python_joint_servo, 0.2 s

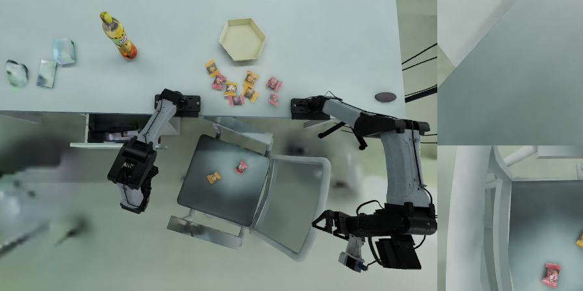R joints 176 122 127 -72 19 12, -484 -219 222, -35 36 -86, 39 90 21, 95. L joints 160 152 98 -83 23 33, -238 467 -68, 77 14 -62, 38 69 62, 0. Camera -254 200 850, 8 -8 -99, 0 -100 8
right.servo_j([3.074, 2.123, 2.221, -1.258, 0.337, 0.207])
right.gripper.move(0.095)
left.servo_j([2.800, 2.652, 1.708, -1.453, 0.409, 0.568])
left.gripper.move(0.000)

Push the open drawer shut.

right.servo_j([3.074, 2.124, 2.224, -1.263, 0.339, 0.213])
left.servo_j([2.798, 2.652, 1.711, -1.471, 0.405, 0.567])
